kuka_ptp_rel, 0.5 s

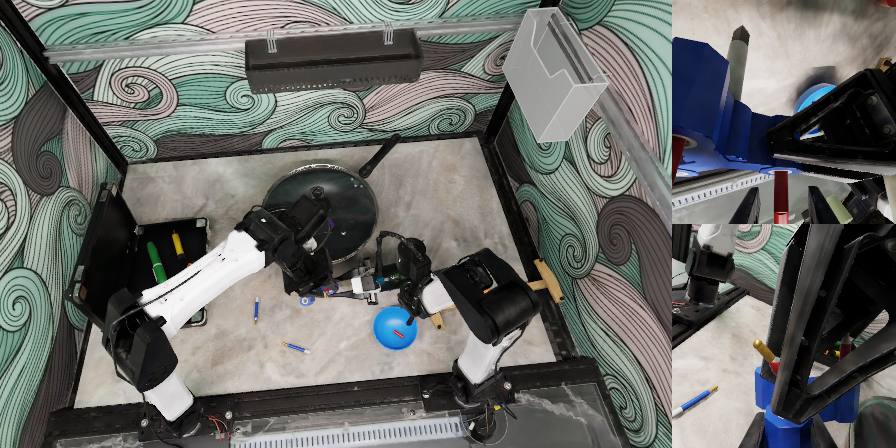R joints 24 101 23 70 -71 -30, 218 -33 145, -8 100 -5, 91 9 40, 24. L joints -48 101 90 -65 25 -60, 203 -20 176, -16 -44 -88, 20 -89 41, 28. Camera -116 -31 968, 52 -2 -86, -9 -100 -3

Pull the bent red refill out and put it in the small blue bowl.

R: PTP_REL {A1 -0.42, A2 0.94, A3 -0.35, A4 -0.66, A5 0.70, A6 0.01}
R: GRIP(0.0)
L: PTP_REL {A1 -0.31, A2 -0.75, A3 0.85, A4 -1.01, A5 0.55, A6 0.00}
L: GRIP(0.0)
